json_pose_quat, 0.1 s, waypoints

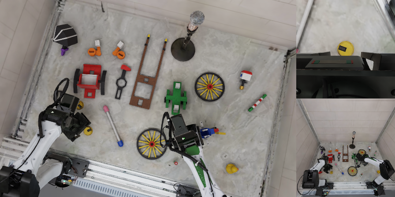R 271 -227 85, 24 -44 -86, -88 -48 0, 32. L 172 263 56, -12 -24 -96, -87 49 -1, 60. Camera 236 -15 1139, 13 3 -99, 24 -97 0
{"right": {"position": [0.271, -0.227, 0.085], "rotation": [0.133, 0.831, -0.491, 0.225], "gripper": 0.032}, "left": {"position": [0.172, 0.263, 0.056], "rotation": [0.113, 0.500, -0.856, 0.072], "gripper": 0.060}}

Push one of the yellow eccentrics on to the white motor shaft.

{"right": {"position": [0.269, -0.227, 0.101], "rotation": [0.133, 0.832, -0.490, 0.225], "gripper": 0.019}, "left": {"position": [0.170, 0.262, 0.058], "rotation": [0.083, 0.431, -0.895, 0.078]}}
